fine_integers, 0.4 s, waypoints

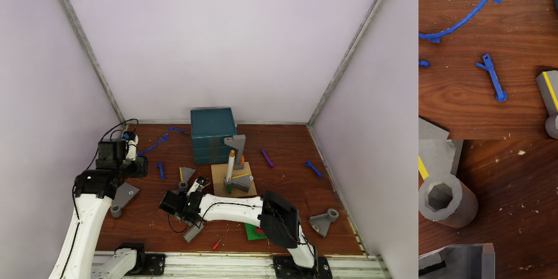R 224 131 82, 59 14 -79, -32 -86 -39, 6. L 280 304 271, 70 0 -71, 0 -100 0, 61. Camera -110 35 874, 64 1 -77, 2 -100 0
22411,13093,8170,-26567,6364,-8266,584,28038,30398,27143,-29058,17,-11920,6067

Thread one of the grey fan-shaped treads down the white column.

22363,9874,13893,-21835,8319,-8488,0,28038,30398,27143,-29114,-105,-11935,6170
